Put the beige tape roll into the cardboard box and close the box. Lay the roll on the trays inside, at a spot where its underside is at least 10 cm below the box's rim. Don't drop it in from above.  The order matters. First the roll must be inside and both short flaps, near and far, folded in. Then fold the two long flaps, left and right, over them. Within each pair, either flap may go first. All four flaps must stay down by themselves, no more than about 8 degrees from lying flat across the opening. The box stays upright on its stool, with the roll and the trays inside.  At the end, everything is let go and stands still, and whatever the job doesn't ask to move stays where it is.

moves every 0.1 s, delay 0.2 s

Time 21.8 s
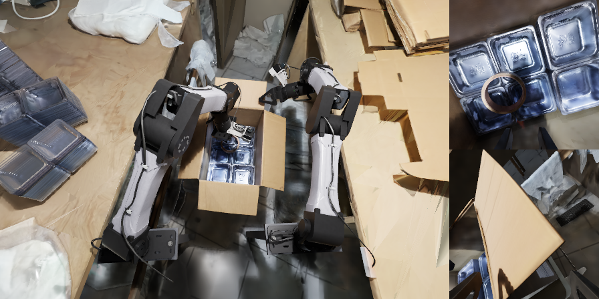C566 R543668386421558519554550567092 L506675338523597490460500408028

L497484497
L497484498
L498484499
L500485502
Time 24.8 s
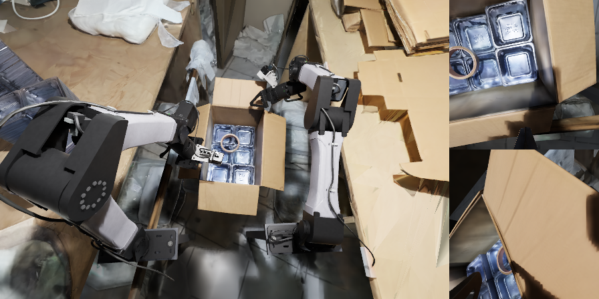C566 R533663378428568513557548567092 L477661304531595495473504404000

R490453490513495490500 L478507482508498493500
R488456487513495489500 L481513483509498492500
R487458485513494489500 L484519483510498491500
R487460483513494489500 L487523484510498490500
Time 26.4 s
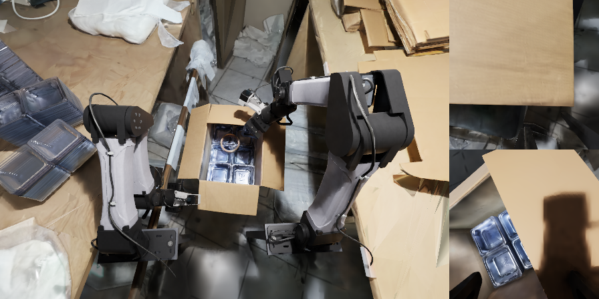C566 R523660341454588511556519581092 L471693283566573515496523403000

R498514494516496487500 L517514513509496473500
R498506506516497491500 L522504509507501477500
R498505510513498494500 L526496505504505482500
R499504510509499497500 L528490502502508486500
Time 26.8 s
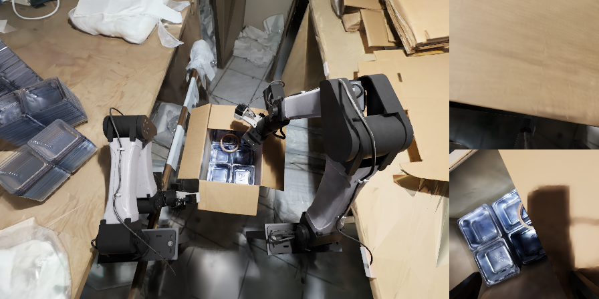C566 R523667336464592516555507584092 L474701286580556522507528404000

R499504510508499498500 L530492497500510488500
R500488510508499498500 L520484486497510490500
R501471508506499497500 L510474477496510491500
R509458513506499498500 L502463470496509493500
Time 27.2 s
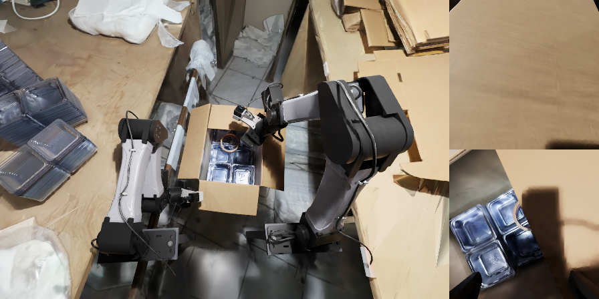C566 R523667337464591519554504584092 L482698287587547515500531405000

R517445520506499498500 L499455468497508494500
R525437529508499499500 L499451470498507496500
R531438531507499499500 L499450472497506497500
R523454518505499499500 L500451483497504498500
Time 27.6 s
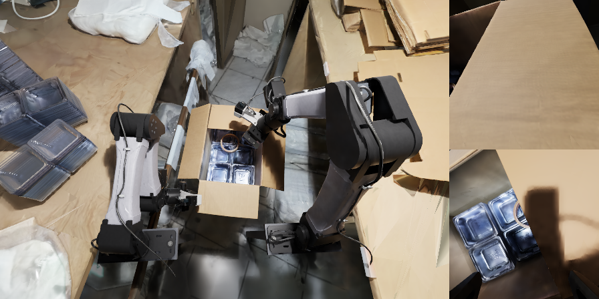C566 R526658340465592520554502584092 L482686282589544509495530405000

R511469506503497500500 L501454492496503499500
R501479498502497500500 L502467494494502499500
R498480500504497501500 L504473500492501501500
R497479505506498501500 L505478504489500503500
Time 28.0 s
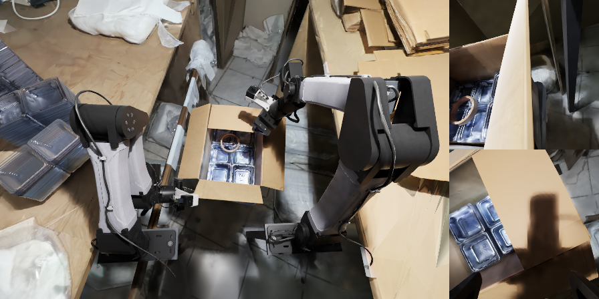C566 R533652344467592520555502583092 L482670284590543510493536407000

R498479507507498501500 L505483505490499503500
R498480507506498501500 L506487514489497506500
R498487506504499501500 L507493521488495508500
R498494504 L506495523490495508500
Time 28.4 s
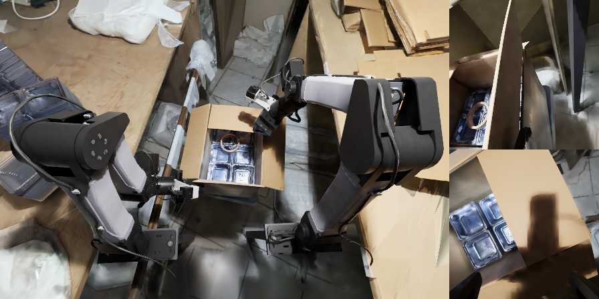C566 R533649344467592522554499584092 L483661287589544509492535407000

R499498502 L507498530492493510500
L508504533491491512500
L508505530493492511500
L508510536496491512500
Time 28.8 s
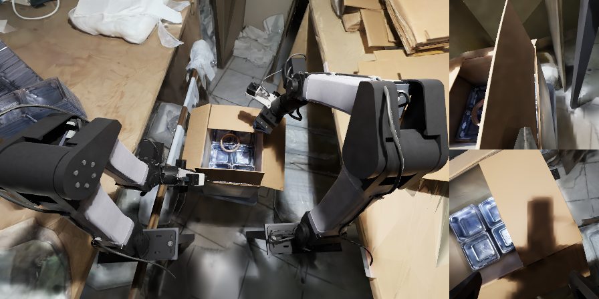C566 R532647345466591523554499584092 L486658295585551509492530405000

L507515539496489514500
L506515534497490512500
L504524533497489513500
L501532532496488514500
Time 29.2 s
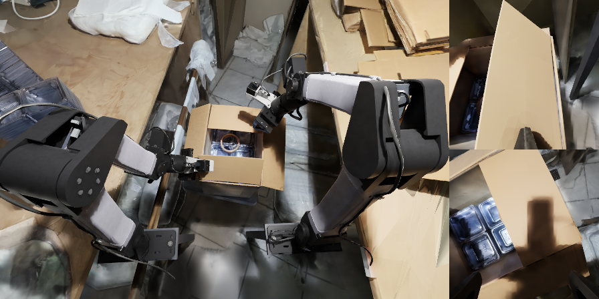C566 R532647345466591524554498584092 L490659306579560513494529405000

L502537536497488515500
L503536539499487516500
L501531529500489512500
L499526519500492508500
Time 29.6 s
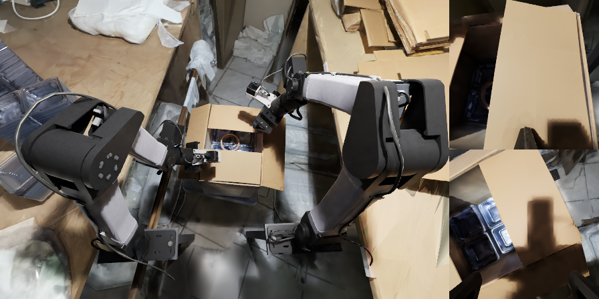C566 R532647345466591524554498584092 L491668314570570517498525403000

L498519512501494504500
L500512513502495502500
L501491515504496501500
L500474515504497501500
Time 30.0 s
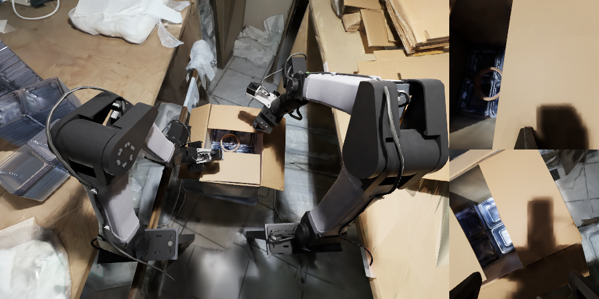C566 R532647345466591524554498584092 L490673315564575517501522403000

L500469514504497501500
L493463518506497503500
L485466519505497506500
L477469519505497508500
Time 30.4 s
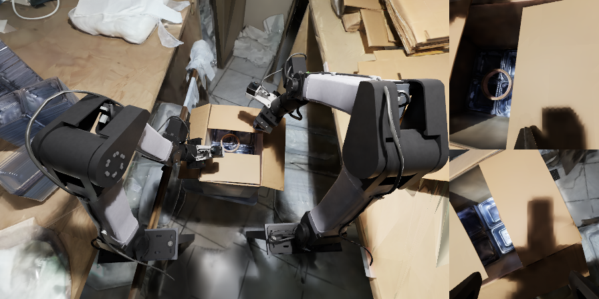C566 R532647345466591524554498584092 L490665317565574520501526403000

L471469521506497509500
L469471521506498510500
L469474519505498510500
L468474520505499510500
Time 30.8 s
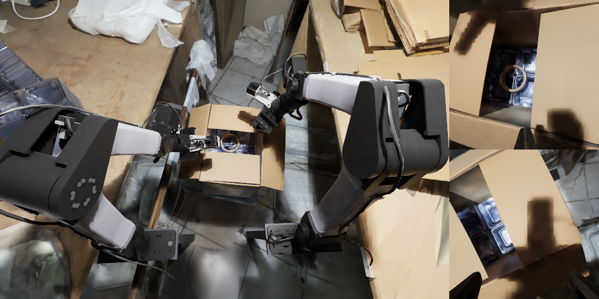C566 R532647345466591524554498584092 L483654322560576526503530405000

L468473520506499510500
L469474520506500510500
L477481515505500508500
L480484514504500507500
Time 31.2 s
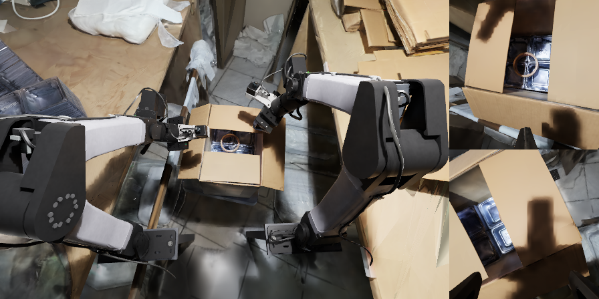C566 R532647345466591524554498584092 L474646327554578530502534406000

L482487512504500507500
L482485515504500507500
L484484516505499506500
L486485516505499505500
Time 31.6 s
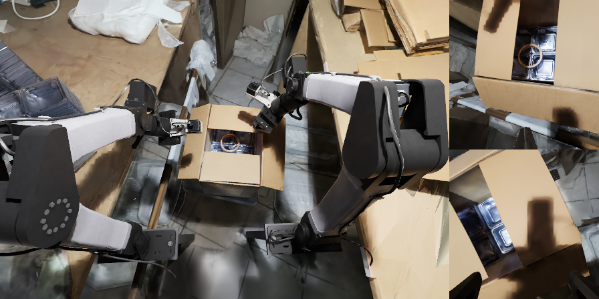C566 R532647345466591524554498584092 L468643329551580530500535406000

L488487514505499505500
L488488513505499505500
L489488514505499504500
L489487515506499504500
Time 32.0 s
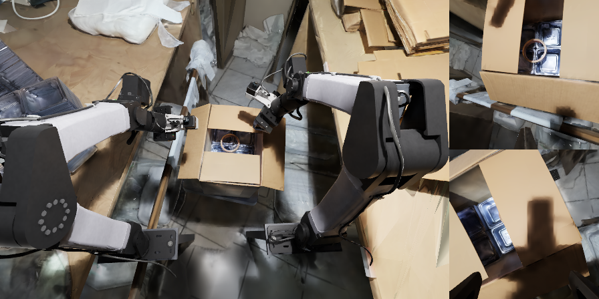C566 R532647345466591524554498584092 L466641331549581532500537407000

L489487515506499504500
L492489514505499504500
L494490513505499503500
L495491513505499503500
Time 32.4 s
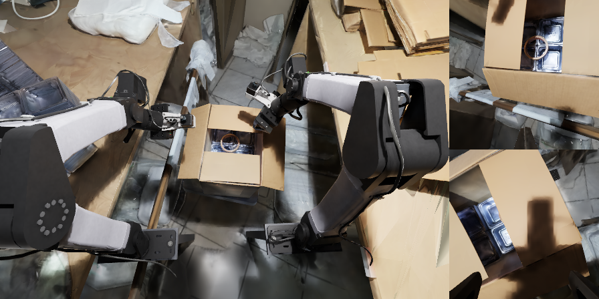C566 R532647345466591524554498584092 L464639331548581532499537407000

L495492512505499503500
L495492512505499503500
L495492512505499503500
L496493511504499502500
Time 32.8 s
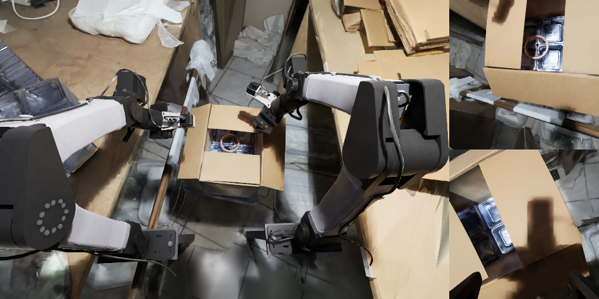C566 R532647345466591524554498584092 L464639332548581533499538407000

L497495507503499502500
L498497504
L499499502
L500499502
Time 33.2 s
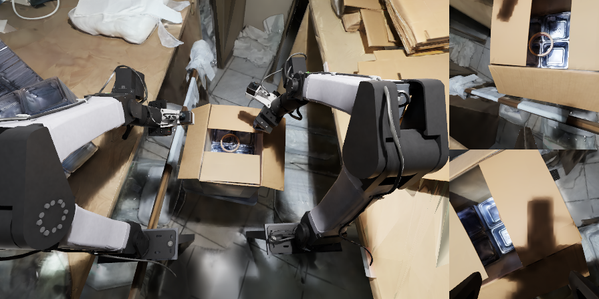C566 R532647345466591524554498584092 L462637334546582535499540408000

hold
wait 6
R488501491504498497500 L490492507502500501500
R477502482508496494500 L480483512503499503500
R468503472510495491500 L471478516503499505500
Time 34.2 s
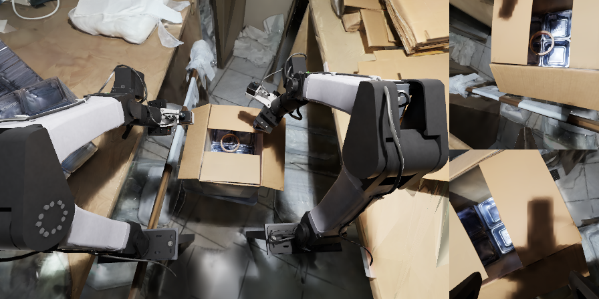C566 R532647345466591524553498585092 L462637335545581536498541409000

R467503473513496489500 L468480512501499506500
R471503480515498488500 L468484506499500507500
R474504484516500488500 L469489503497500507500
R486503493513502491500 L479498498495501505500
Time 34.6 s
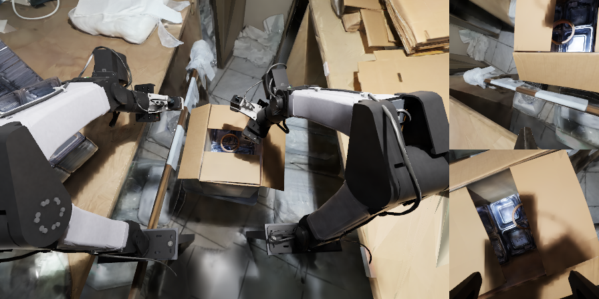C566 R519647333470592527543488590092 L452626344540579546499551414000

R486502494513503492500 L490508493494501503500
R483501493514503491500 L499517489492502501500
R476502486515501490500 L501519488491501500500
R482501490512502493500 L501518489492500500500
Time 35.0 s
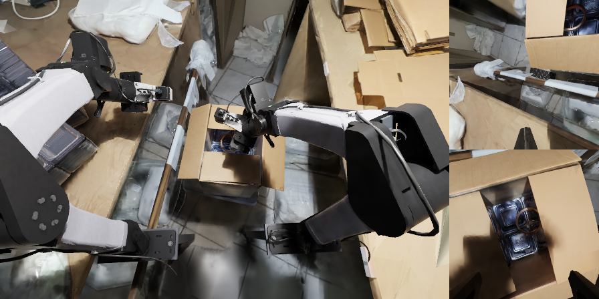C566 R511648328476591535537476590092 L447621346537579549496553416000

R485501492512503493500 L500518490492500499500
R483500493513504493500 L500516492493500499500
R476501487515503491500 L501514494494500499500
R483503490512503494500 L500508496497500500500
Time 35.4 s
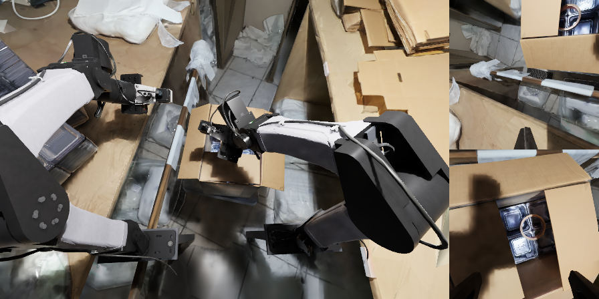C566 R501648322481589541530466589092 L447623344537581545496550413000

R486506492511504493500 L500503497
R485510493511505492500 L500501498
R477512488511504491500 L500501498
R481510492509504493500
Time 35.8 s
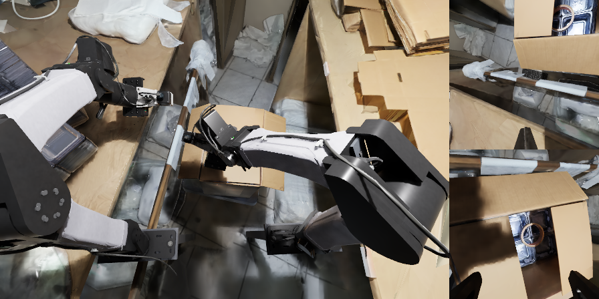C566 R492648316483586547524457587092 L447625344537582543496547412000

R481507497510505494500
R480508497511506494500
R474514491512504492500
R484513492509504492500 L500498501
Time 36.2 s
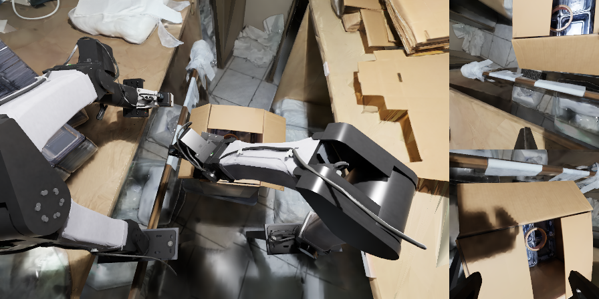C566 R482650311486584552520451585092 L447626343537583542496547412000

R488516492509505492500 L500498501
R489519493510506491500 L500498501
R484525489512505489500 L500498501
R486534484512503487500 L500498501
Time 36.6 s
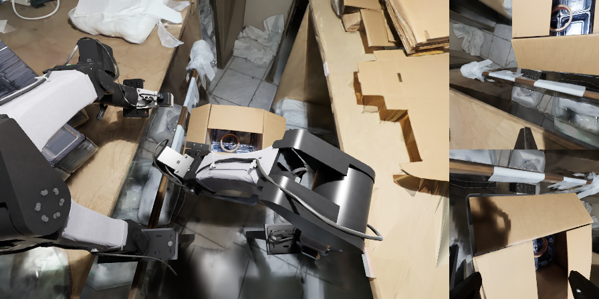C566 R473654306489582556516446583092 L447626343537583542496547412000

R493538487514503486500 L500498501
R500536493514505486500 L500498501
R507538500516505485500 L500498501
R511539505518505485500 L500498501
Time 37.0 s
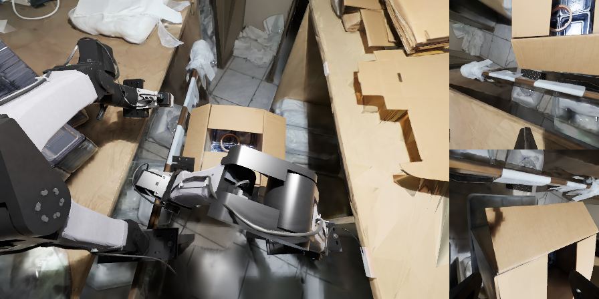C566 R465665298495579561507439579092 L447626343537583542496547412000

R517537512519505485500 L500498501
R520534517519505485500 L500498501
R519528521519504486500 L500498501
R515524523519504488500 L500498501
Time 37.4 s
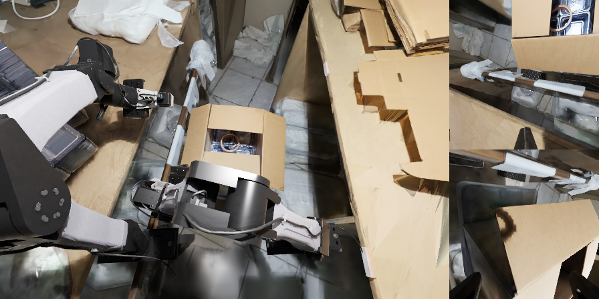C566 R466677298507573568499432573092 L447626343537583542496547412000

R514516526518502492500 L500498501
R513508530518500496500 L500498501
R511502532517499498500 L500498501
R514502535516499499500
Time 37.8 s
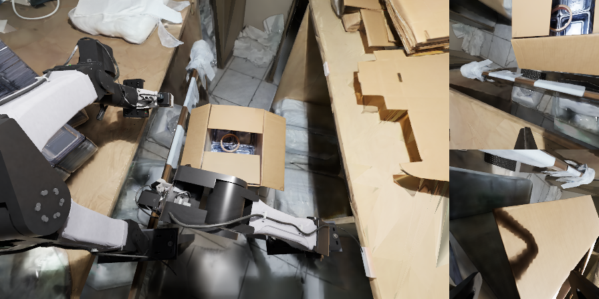C566 R466683302511565575494425566092 L447626343537583542496547412000

R510492526518498501500
R504482516520496503500
R496470508520495505500
R488457506519496508500
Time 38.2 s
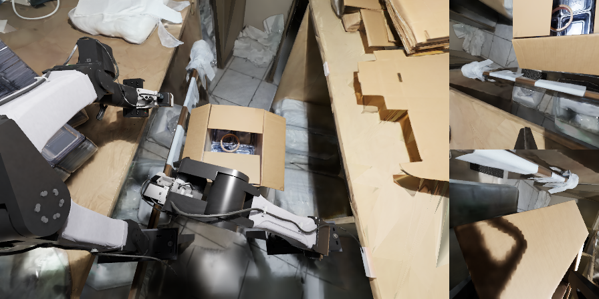C566 R466682310505557582495418558092 L447625343537583542496547412000

R486456504516498508500
R485447503516499510500
R489444502516500510500
R496453502515502508500
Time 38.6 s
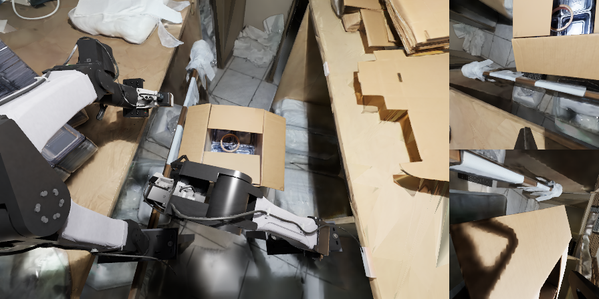C566 R461675310496550587496413550092 L447625343537583542496547412000

R505451502514504507500
R512448501514506506500
R516454502513506504500
R523454502512508503500
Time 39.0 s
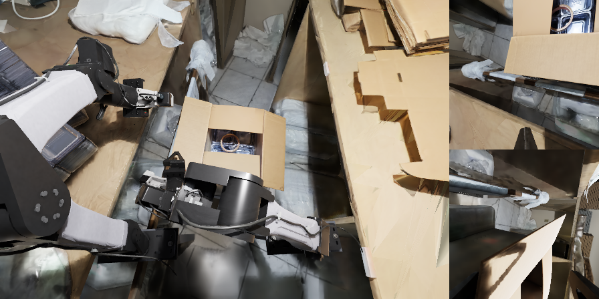C566 R459664309491544589500410544092 L447625343537583542496547412000

R532457501511509502500
R533465501510509500500
R540468501509510499500
R546473501509510498500
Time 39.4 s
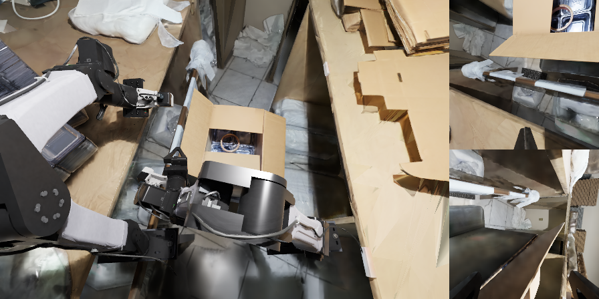C566 R463652309492539592505408539092 L447625343537583542496547412000

R546480501508509497500
R549484503507510497500
R552487504507510497500
R548490504507510497500
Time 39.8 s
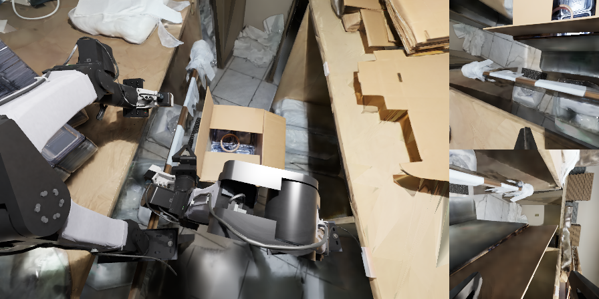C566 R471646307495537593505407537092 L447625343537583542496547412000

R552496506507510498500
R552501508507510499500
R546501507507509499500
R541504508508509500500
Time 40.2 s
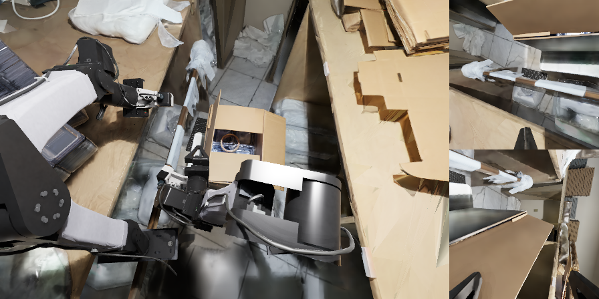C566 R484648307499537593502407537092 L447625343537583542496547412000

R537507508508508502500
R533506507508508502500
R534515506507508500500
R534522504507507499500
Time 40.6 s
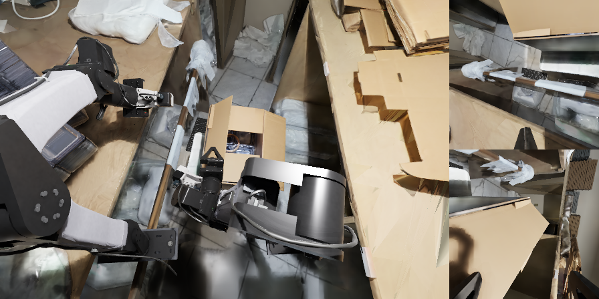C566 R493651308503536593503407536092 L447625343537583542496547412000

R538529503507507498500
R540529503506507498500
R529519504507506501500
R519509504507506503500
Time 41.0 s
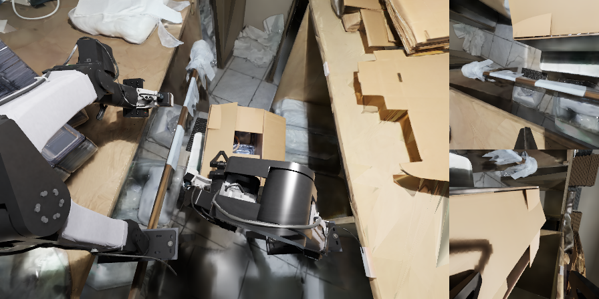C566 R500662308505536593500407536092 L447625343537583542496547412000

R513502504507505503500
R514498503506505502500
R516483503505505501500
R519469503504506500500
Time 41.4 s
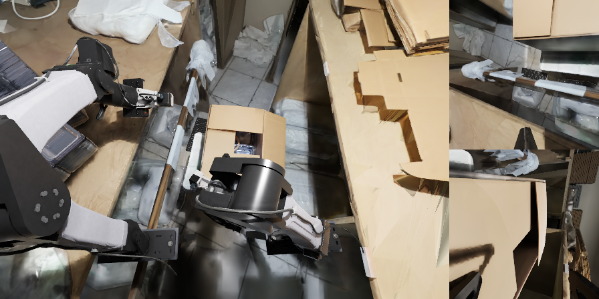C566 R501665308505534594504406534092 L447625343537583542496547412000

R519463503504506499500
R528461504502510503500
R542469503499513504500
R549478502497515503500
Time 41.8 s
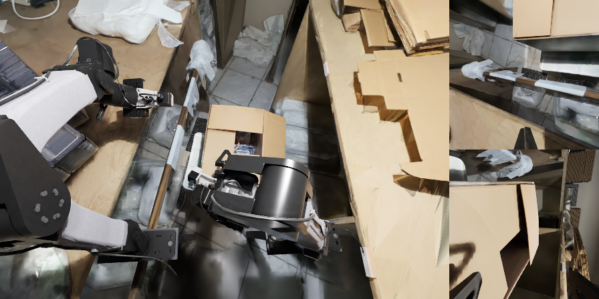C566 R500654309504533594510406532092 L447625343537583542496547412000

R552482502496515505500
R551486500495514506500
R553488499494514505500
R540494498496511503500
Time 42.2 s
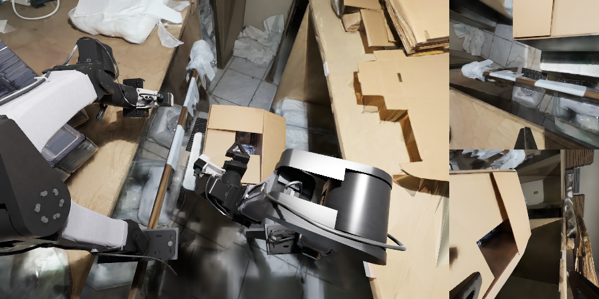C566 R511644311512537592523409533092 L447625343537583542496547412000

R536499497496509501500
R535503496495508500500
R535500497496509501500
R530497498498508502500
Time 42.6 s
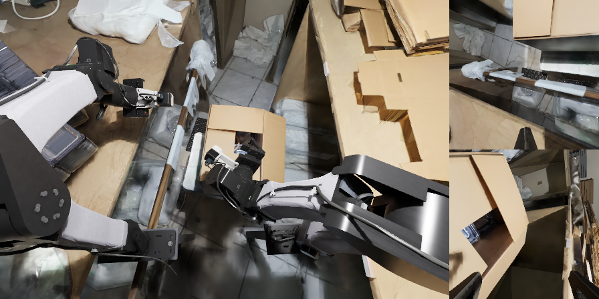C566 R518641312516542589531412536092 L447625343537583542496547412000

R527500497498507501500
R526502496498506500500
R525503496499506499500
R523502497499506499500
